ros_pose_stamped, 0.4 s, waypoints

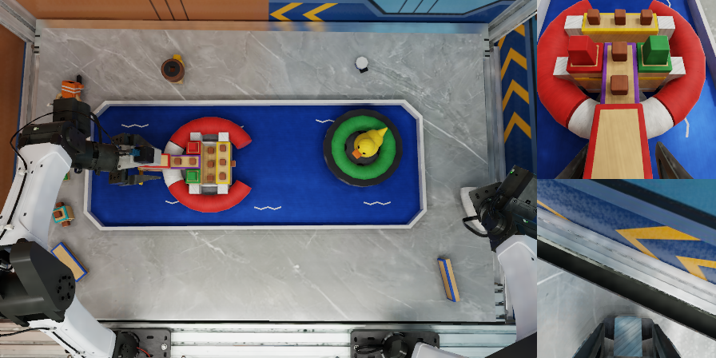R 329 -525 42, 19 -48 -86, -92 -39 1, 41. L 410 240 56, -2 -71 -71, -100 1 2, 58. Camera 301 -10 860, 10 -1 -100, 1 -100 1
right_pose: {position: {x: 0.3286, y: -0.5249, z: 0.0422}, orientation: {x: 0.804, y: -0.531, z: 0.221, w: 0.153}}
right_gripper: {position: 0.0408}
left_pose: {position: {x: 0.4100, y: 0.2403, z: 0.0563}, orientation: {x: 0.653, y: -0.653, z: 0.265, w: 0.277}}
left_gripper: {position: 0.0579}

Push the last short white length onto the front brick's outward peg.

right_pose: {position: {x: 0.3287, y: -0.5250, z: 0.0424}, orientation: {x: 0.801, y: -0.532, z: 0.222, w: 0.159}}
right_gripper: {position: 0.0401}
left_pose: {position: {x: 0.4140, y: 0.2443, z: 0.0623}, orientation: {x: 0.656, y: -0.651, z: 0.272, w: 0.268}}
left_gripper: {position: 0.0575}
